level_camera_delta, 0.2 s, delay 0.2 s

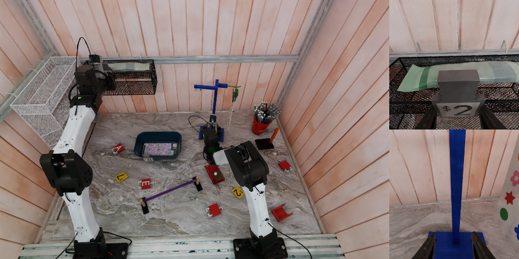R 90 776 675, 12 17 98, 99 0 -12, 43. L -388 510 737, -3 19 98, 100 0 3, 50. Camera 893, 0 77 64, 100 0 0

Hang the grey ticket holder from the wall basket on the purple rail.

R500500500500500500501 L499463490502500500494
